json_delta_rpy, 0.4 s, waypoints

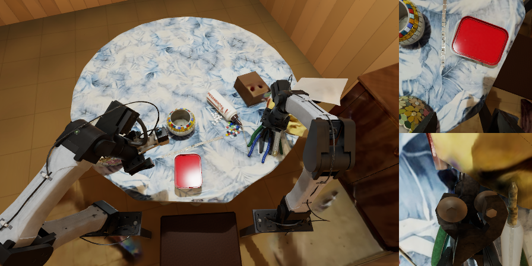R 367 -310 44, 13 -4 -99, -44 -90 -2, 32. L 165 154 228, 15 -37 -91, -93 -38 0, 61. Camera -88 17 867, 46 -3 -89, -2 -100 2

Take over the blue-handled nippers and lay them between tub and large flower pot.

{"right": {"position": {"x": 0.2, "y": 0.4, "z": 13.0}, "grip": 0.23}, "left": {"position": {"x": 0.0, "y": 0.0, "z": 0.1}, "rotation": {"roll": -0.1, "pitch": -0.1, "yaw": 0.0}, "grip": 0.67}}
